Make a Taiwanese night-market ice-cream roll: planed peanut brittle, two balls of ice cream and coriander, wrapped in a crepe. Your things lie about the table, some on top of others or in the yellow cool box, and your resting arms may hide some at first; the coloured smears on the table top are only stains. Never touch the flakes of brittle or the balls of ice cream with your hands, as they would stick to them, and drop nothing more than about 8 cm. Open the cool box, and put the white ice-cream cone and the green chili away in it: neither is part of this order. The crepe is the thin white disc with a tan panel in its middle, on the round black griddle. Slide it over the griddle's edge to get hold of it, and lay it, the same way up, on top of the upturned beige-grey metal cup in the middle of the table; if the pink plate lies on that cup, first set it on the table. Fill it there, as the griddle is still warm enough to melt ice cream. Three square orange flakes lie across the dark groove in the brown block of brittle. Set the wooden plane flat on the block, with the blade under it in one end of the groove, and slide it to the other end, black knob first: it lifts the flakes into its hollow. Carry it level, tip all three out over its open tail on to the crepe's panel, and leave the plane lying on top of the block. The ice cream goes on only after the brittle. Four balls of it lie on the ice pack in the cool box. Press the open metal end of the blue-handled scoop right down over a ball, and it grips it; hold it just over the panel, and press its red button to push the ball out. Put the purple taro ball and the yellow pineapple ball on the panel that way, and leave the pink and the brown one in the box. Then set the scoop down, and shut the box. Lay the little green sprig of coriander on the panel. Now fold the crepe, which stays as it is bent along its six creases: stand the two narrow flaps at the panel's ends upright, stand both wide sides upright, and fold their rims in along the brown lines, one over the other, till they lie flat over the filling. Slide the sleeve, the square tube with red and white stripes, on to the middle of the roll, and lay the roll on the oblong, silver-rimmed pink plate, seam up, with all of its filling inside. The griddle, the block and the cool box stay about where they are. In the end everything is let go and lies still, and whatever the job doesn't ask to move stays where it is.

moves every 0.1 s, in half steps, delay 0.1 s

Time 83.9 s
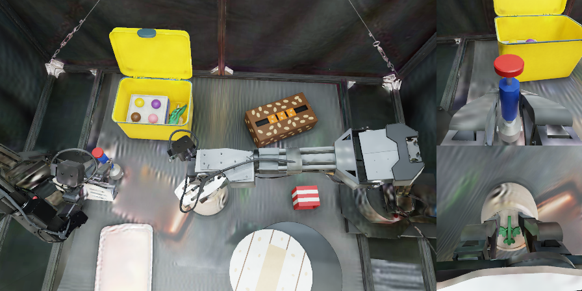C568 R494690293501600500419501442024 L423690316520539590402501521022

R500498500500500500475 L500516502516502503490
R500500500500500500488 L500518502514504503490
L500516500510504504490
L500514502508504504490
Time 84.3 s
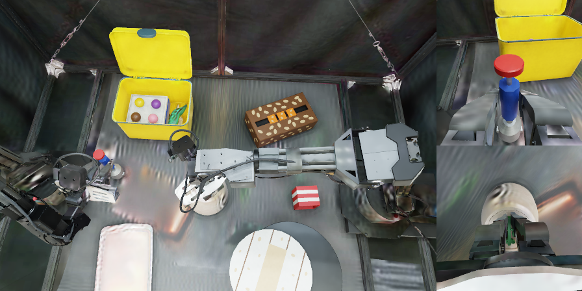C568 R494690293501600500418501442003 L423692316519535592402500520022

L500514502508504504490
R500482500 L500510502506504504490
R500468500 L500504502506504502490
R498452500 L500500502506504502529
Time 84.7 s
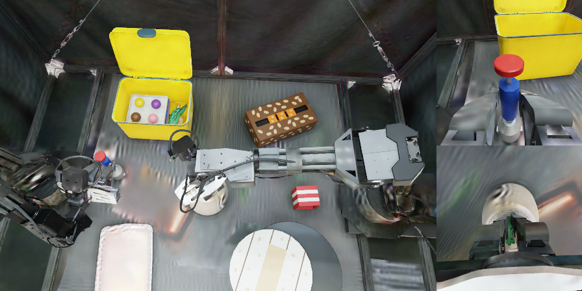C568 R495690293502600500418502442003 L423695316519534592402500521022

R496444500 L500500502504504502529
R496456500 L500500502506504504522
R496468500 L498498504506502504505
R494476498498500506497 L495488486504502502500
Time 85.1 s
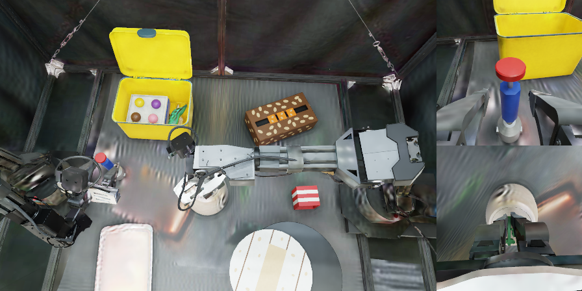C568 R495685293503600500418503442003 L423695316520534592402500521049

R494478498498500506497 L493482472
R494478500500500506497 L494478464
R494480502 L499484474
R494478502500500506497 L499486478
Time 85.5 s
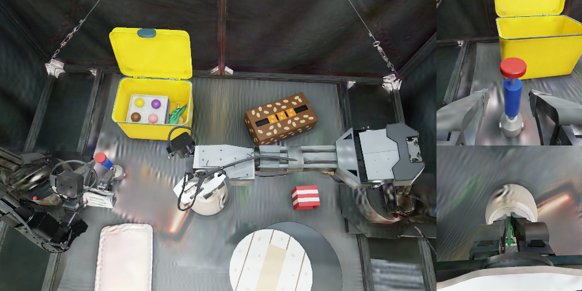C568 R495685293503600500418503442003 L421692313520533592402499521050

R494478502500500506497 L499488478
R494478502500500506497 L499486476
R494478502500500506497 L499488478
R494478502500500506497 L501488480
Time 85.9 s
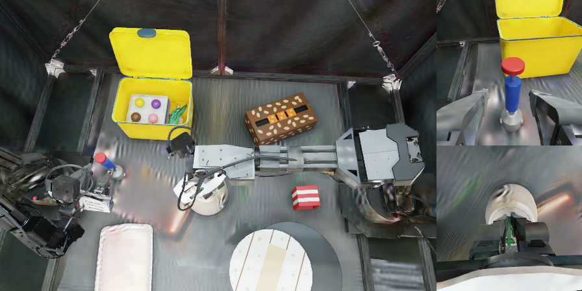C568 R495685293503600500418502442003 L421690310519533592402499521050

R496482502 L501488480
R498490502 L499488480
R500496502 L501492482
L501494488
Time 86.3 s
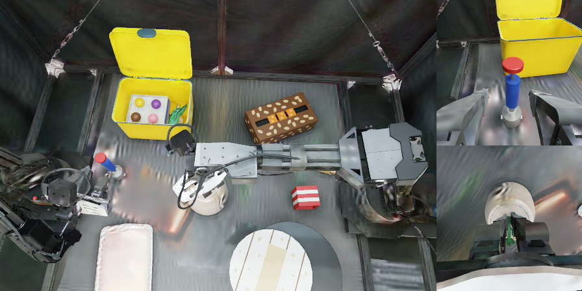C568 R494683293501600500418501443003 L420689307519533592402499521050

L504496492
L504498494
L504498494
L504498494
L504498494
L504498494
L504498494
L504498496
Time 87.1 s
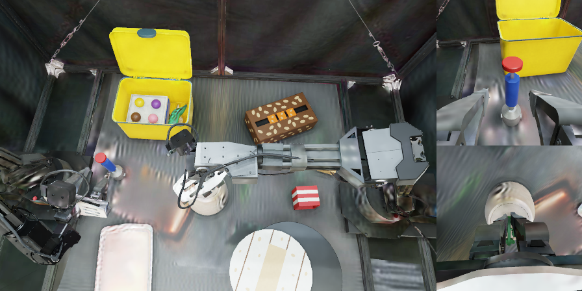C568 R494682293500600500418500443003 L420688307520533592402499521050

hold
hold
hold
R530504507500496500497 L504500496494504502500
R559506513500492500497 L506502492482506503500
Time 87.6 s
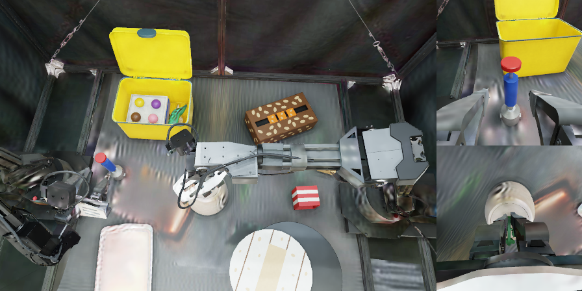C568 R495682293500600500418500442003 L420688306520533592402499522050

R577508522500490500497 L510502490474508501500
R559510517500492498497 L508502492478506499500
R561516519500492498497 L508502492480508501500
R569524517500490498497 L510502492478510501500
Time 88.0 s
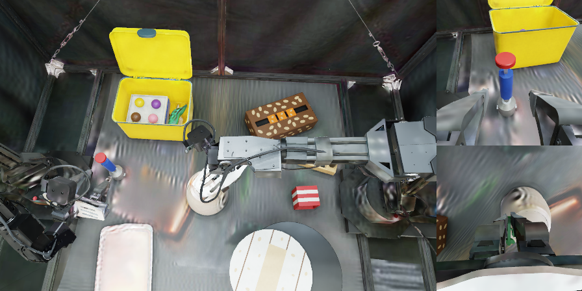C568 R505682296499600500421500438003 L422688304524544586404500527050

R581526520500490498497 L510502492474510501500
R561520515500494498497 L506502496480508501500
R561528515500492496497 L506502496482508503500
R567536517500490496497 L508504496480512503500
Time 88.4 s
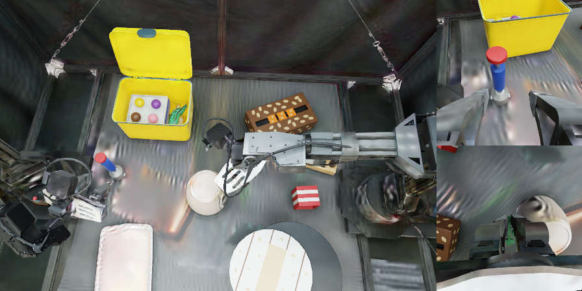C568 R516684299498600501425499434003 L423688301529556578406503533050

R577542520500490496497 L510504494478512503500
R557534515500494496497 L506504498484508503500
R557542513498492496497 L508504496486512503500
R561552513498490496497 L510504494484516503500
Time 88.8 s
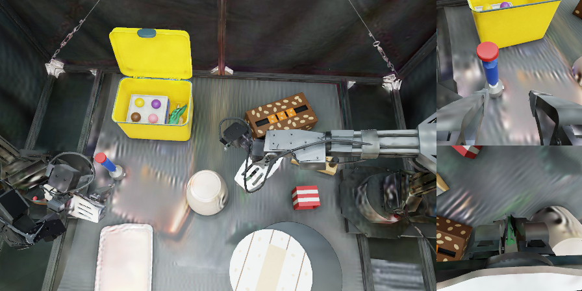C568 R527689303498600501429499430003 L425689299534565569408505540050

R571560519500490496497 L512504489480518503500
R555548513500494494497 L510502494486512501500
R551552510498494494497 L510502494488514501500
R557562509498490494497 L512504491488518503500
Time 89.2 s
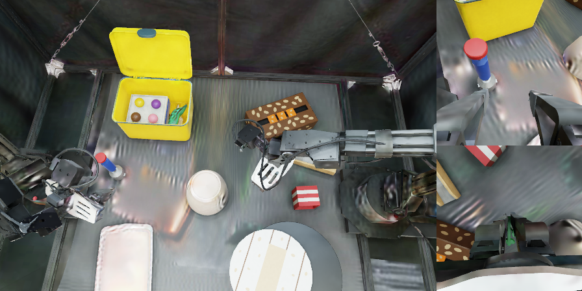C568 R536695305498600501432499426003 L427689297539571558413508548050

R563572515498490496497 L515504487486522503500
R549558510498494496497 L512504491488516503500
R540556506498496494497 L515504487488522503496
R536558502498494494497 L521504481488530503500
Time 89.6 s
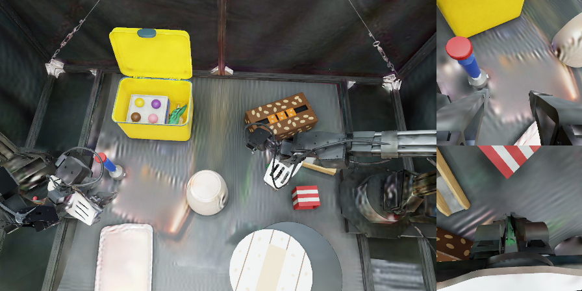C568 R544703308497600501436499423003 L429689294544576547419510558049

R534560502498494494497 L525504475488538501500
R530560501498496492497 L527502473488542501500
R524558497498498492497 L527502473492544500500
R520558495498500492497 L527502471494542498500
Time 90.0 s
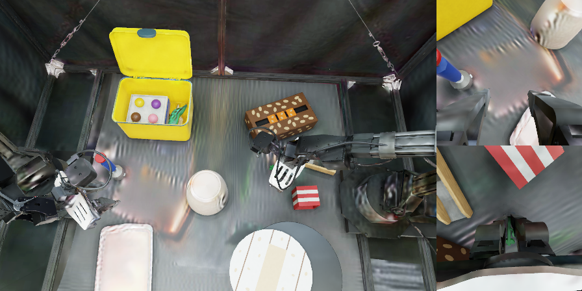C568 R547710309497600501439499421003 L433689290552580530436513575046

R516546495498500492497 L527502471498542498500
R516532495498500492497 L527502471500544496500
R516524495498500492497 L529502471502544496495
R518520495498500492497 L529502471504542494495
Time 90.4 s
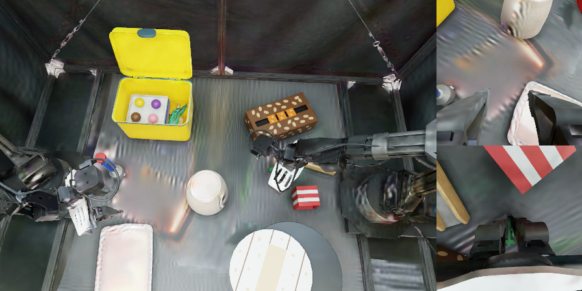C568 R547714309496600502439499421003 L437689284559579514459514590046

R516520495498500492497 L529502471504542494500
R516520495498500492497 L529502469506542492500
R516518495498500492497 L529502471508542492500
R516520495498500490497 L529504471510542492500
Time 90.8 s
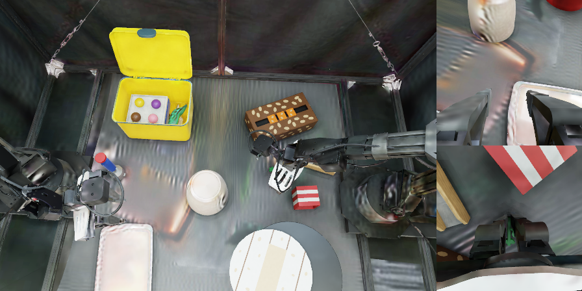C568 R547714309496600502439499421003 L442689279564576500485512598042

R516520495496500490497 L531504472510542490500
R516518495498500492497 L533504472512540489500
R514518495498500492497 L533504472511540487495
R514518495498500492497 L533502472511540487495
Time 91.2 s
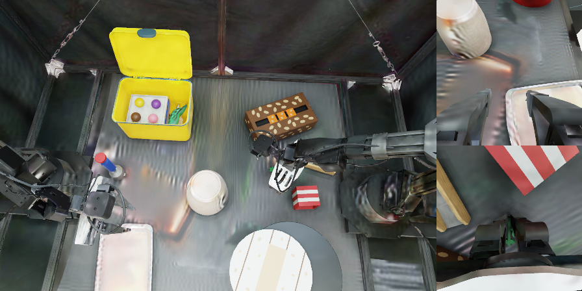C568 R547715309497600502439499421003 L447689274568573488512504599041

R514518493498500492497 L535500472511540485500
R514518493498500492497 L535500474511538485500
R514518493498500492497 L537500474511538483500
R514518493496500492497 L541498474511536483500
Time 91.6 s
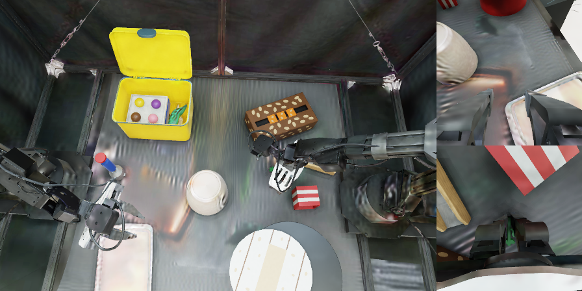C568 R547715309497600502439499420003 L452689270569569478537493593038

R514518493496500492497 L543496474511536479500
R514518495498500492497 L545494474511536479500
R514518495498500492497 L547490474513536475495
R514518493498500492498 L547488476513536475495
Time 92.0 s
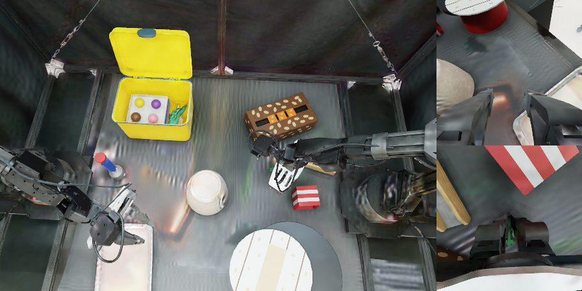C568 R547715309497600501439499420003 L458690266570564468556479580037

R514518493498500492498 L549488478513532473500
R514518493498500492498 L549488478509530472500
R514518493498500492498 L551486480505526472500
R514518493498500492498 L553484485505524470500
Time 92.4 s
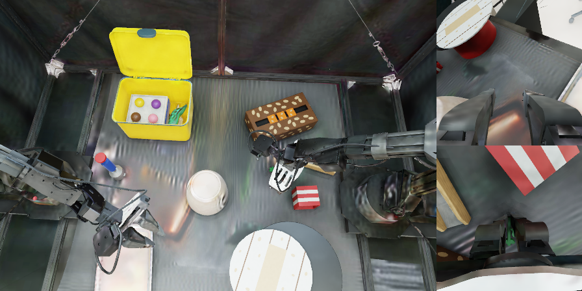C568 R547715309497600502440499420003 L465690262570558459569460561033

R514518493498500492498 L553484485506526468500
R512514495498500494498 L553484487508526468500
R512512495 L554484489508524466495
R510512494 L554484489508524464495
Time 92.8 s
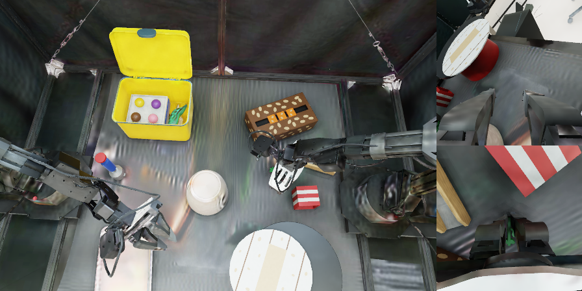C568 R548715309498600501440500420003 L473690260571550450570443544032

R510512494 L552484491508522464500
R510512496 L554482493508520464500
R510512496 L554482493508520462500
R510512496 L552482493506518460500
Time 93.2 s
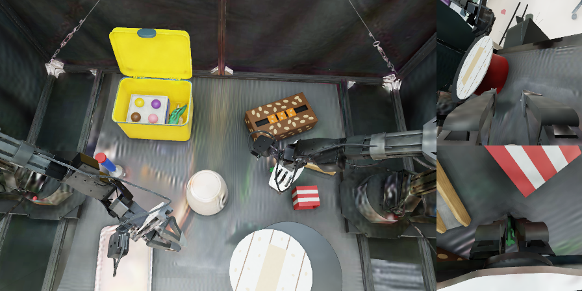C568 R548715309498600501440500420003 L481689258572540443562426526029

R510512496 L550484496506518460500
R508508496 L550482496506516460500
R506508496 L550482498506514458500
R506508498 L548482498506512458500
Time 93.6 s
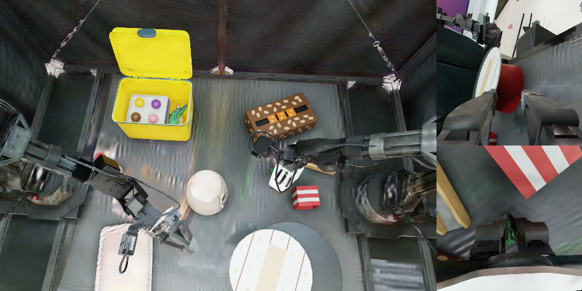C568 R548716309499600501440500420003 L488689256572528436545412512029

R506506498 L548484498504510456500
R506506496 L546484500504510456500
R506506496 L544484500504508456500
R506506498 L544484502504506454500
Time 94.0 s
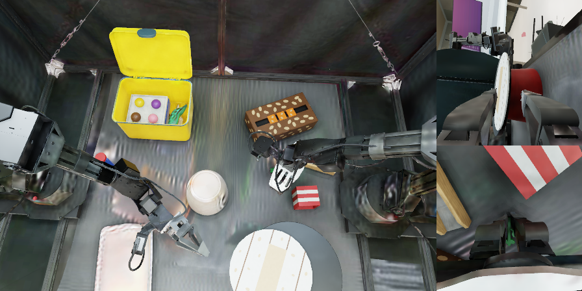C568 R548716309499600501440500420003 L495689254571515431522402501029

R506506498 L540492500500504466500
R506506496 L536494502495500480500
R506506496 L530496505494498490500
R506506498 L524494505494498492500
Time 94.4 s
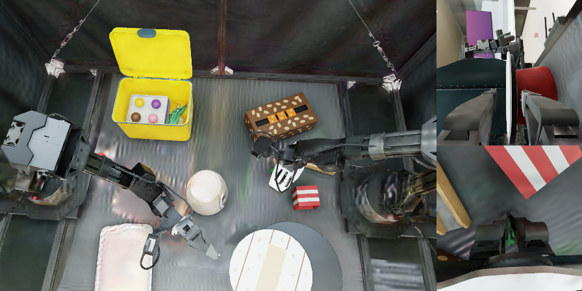C568 R548716309499600501440500420003 L501691252570506429506400497029

R506506498 L522492505496498492500
R506506496 L520490505496498492500
R506506496 L520490505496498492500
R506506496 L520490505496498492500
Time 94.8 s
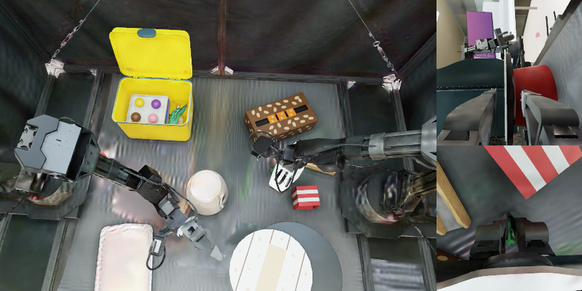C568 R548716309499600501440500420003 L503694252570505428503400497029

R506506498 L516486505494498494500
R506506498 L512482505494498494500
R506506496 L508478508494496494500
R506506496 L506478508494496496500
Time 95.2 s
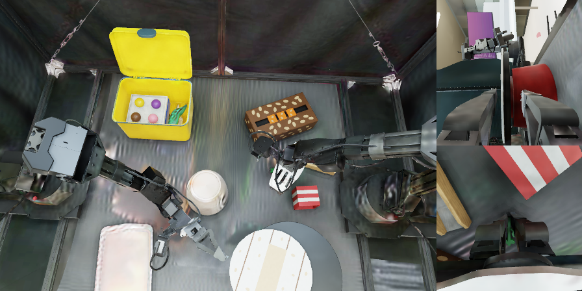C568 R548716309499600501440500420003 L505695252570504428502400496029

R506506498 L506478508494496496500
R504506498 L506480508494498496500
R504506496 L504480508494498496500
R504506498 L504478508494498496500
R504506498 L504480508494498496500
R504506498 L504480508494498496500
R504504496 L504480506494498496500
R504504496 L504480506496498496500
R502504498 L504478506496498496500
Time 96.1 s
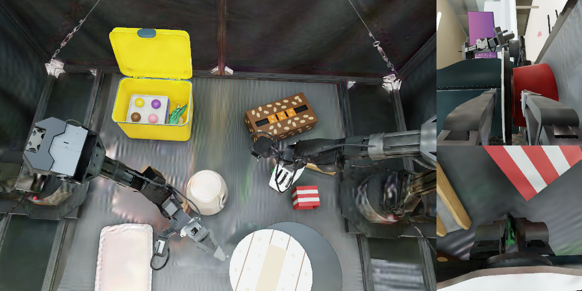C568 R549716309499600501440500420002 L505694252570503429501400497029

R502504498 L506480508494498496500
R502504498 L504480508494498496500
L506478506494498496500
R502504498 L506478506494498496500
L506478506494498496500
L504480508494498498500
R502502498498502498515 L504480508494498498505
R502502498498500498515 L506478506494498496505
R502502498500500500511 L506478508494498496500
L506480508494498498500
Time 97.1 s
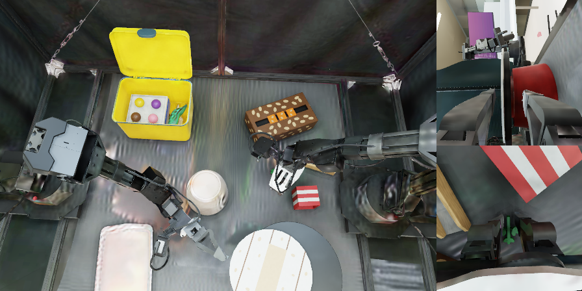C568 R549717309500600500439500421015 L505695252570503428501400496033

L506478508494498496500
L506478508494496496500
L506478508494496496500
R502470500 L506478508494498496500
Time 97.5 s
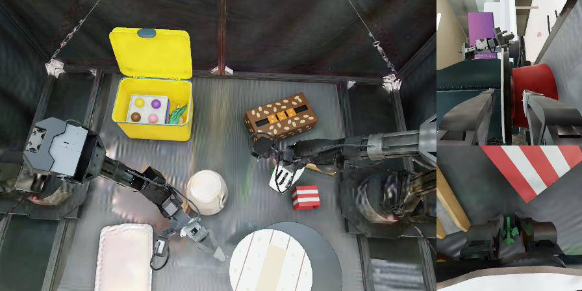C568 R549717309500600500439500421015 L505695252570503428501400496033

R500438500 L506478508494498496500
R498432502 L504480508494498496500
R496450508500518500500 L504478506494498496500
R499472514500534500500 L504480506494498498500
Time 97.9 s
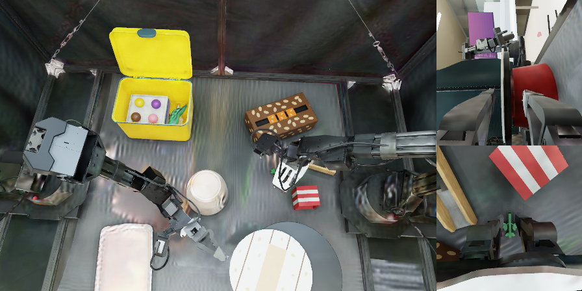C568 R550709308501600500438501421015 L505695252570503428501400496033

R501484522500544500507 L504480506494498498500
R501488526500544500507 L506478508494498496500
R503490524500546500507 L506478508494496496500
R503490524502546500500 L506478508494498496500
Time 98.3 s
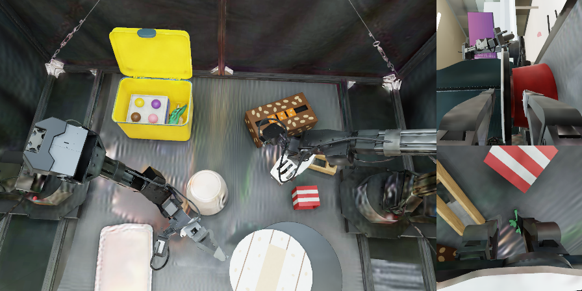C568 R552707311503600500421502439022 L505695252570503428501400496033

R503490524502546500505 L516478497494498496500
R503490524502544500500 L525478487494498496500
R505492524502544500506 L531480480494498498500
R505492524502546500500 L529480475494498498500
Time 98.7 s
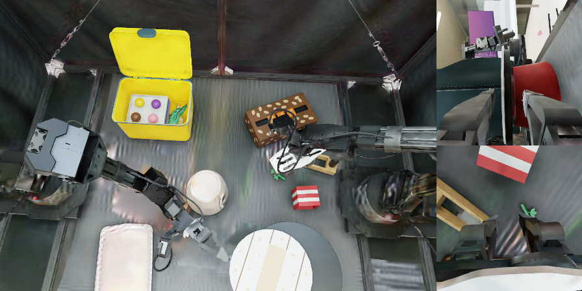C568 R554707314504600499407503464028 L507694251570503429501400496033

R507492524502546500506 L529480477494498498500
R509492524502546500500 L529480479494498498500
R509490522502544500505 L519480487494498498500
R513492521502544500500 L512478495492498498500
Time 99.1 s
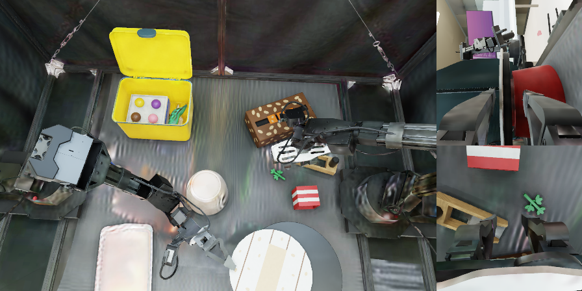C568 R555706317504600499400504492035 L511695246570504429501400496033

R513492519502546498505 L508476500492498496500
R515494519502546498500 L506476502492498496500
R519496515500546498506 L506474502492498496500
R521496515502544498500 L504476500494500498500
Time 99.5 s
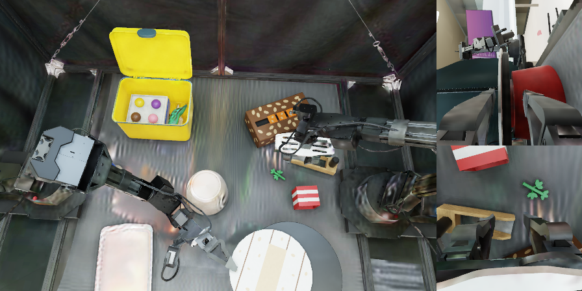C568 R557705320505600499402505520040 L512695246571504429501400496033

R523496513500546496506 L504476502494500496500
R523496511500546496500 L504476500494500496500
R523496511502546496505 L506474502492498496500
R524496509502544496500 L506474502492498496500
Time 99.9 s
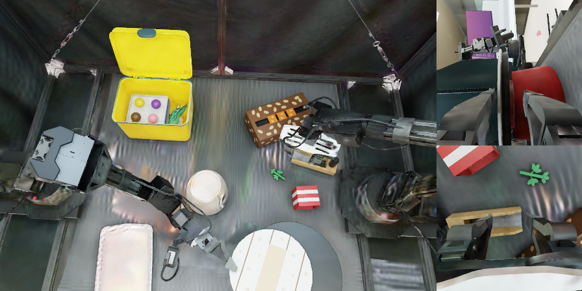C568 R561705322506600498412506547047 L512695246570504429502400496033

R524496507502544496506 L506474502492498496500
R526496507502544496500 L504474500494500496500
R526498505502546496506 L504474500494500496500
R528498503502546496500 L504474502494498496500
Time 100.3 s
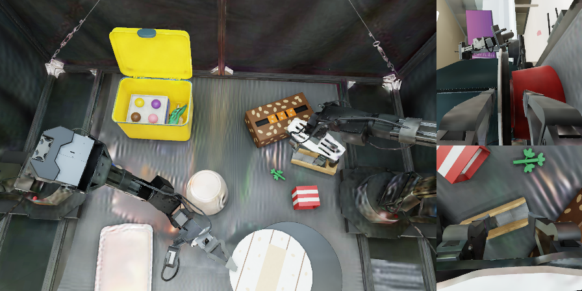C568 R564704323506600498428506569053 L512695246570504429502400496033

R528498501502546496506 L506474502492498496500
R528498499500544496500 L506474504492498496500
R528498497502544496506 L504474502494498496500
R528498497502546496500 L504476500494500496500
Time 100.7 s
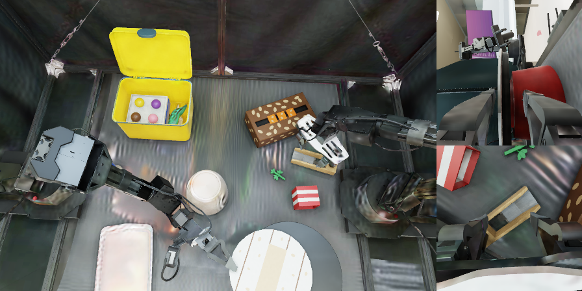C568 R568704323507600497450506587060 L512695246570504429502400496033

R528498493502544496505 L504476502494500496500
R530498493502544494500 L504476500494500496500
R530500491502544494500 L506474502492498496500
R530500491502546496500 L506476502492498496500
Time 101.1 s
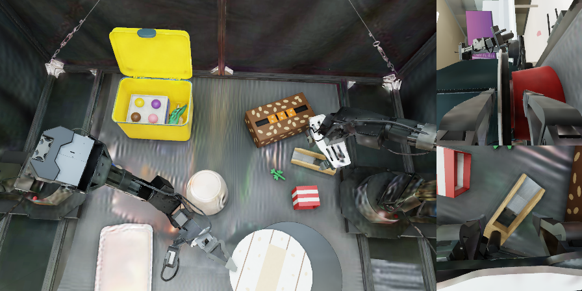C568 R572703322507600497476504597065 L512695246570504429502400496033

R528500491502546496500 L506476504494498496466
R529500489502546496500 L506474502494498496466
R525500487502540496500 L504478502494498498479
R523500489502536496500 L500494504
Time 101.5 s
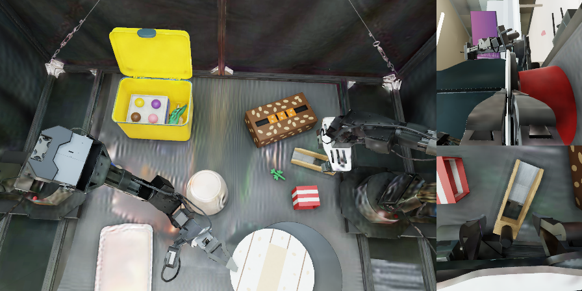C568 R576703320507600498505502600065 L512692246570501429499400498003

R522502491500530496500 L500496506
R522502491500528496500 L500496504
R521502489500528496500 L500496504
R519502489500530496500 L500496504
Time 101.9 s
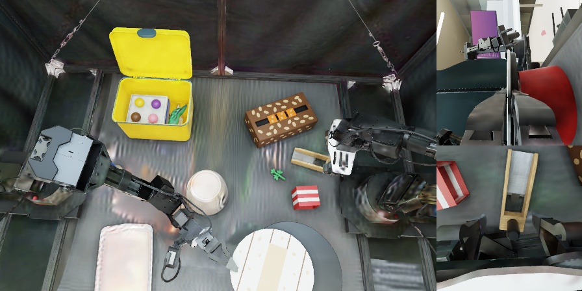C568 R579702318507600498524500597065 L513692246570501429499400498003

R516502493500520496500 L500496504
R510504496498510496500 L500496504
R508504498 L500494504
R506504498 L500494504
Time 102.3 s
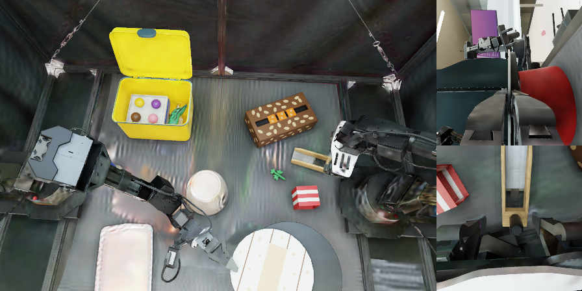C568 R581702317506600498533499594065 L513692246571501429500400499003

R506504498 L500496504
R506504498 L500494504
R506504498 L500496504
R506504498 L500496504
R506504498 L500496504
R504502500 L500496504
